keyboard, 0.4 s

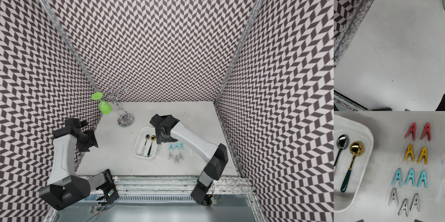R -10 691 318, -3 95 33, 99 -2 14, 74. L -477 705 288, -14 95 26, 87 0 50, 49. Camera 881, -1 77 64, 100 2 0

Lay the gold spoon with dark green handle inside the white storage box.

R> r1 x1 L> x1
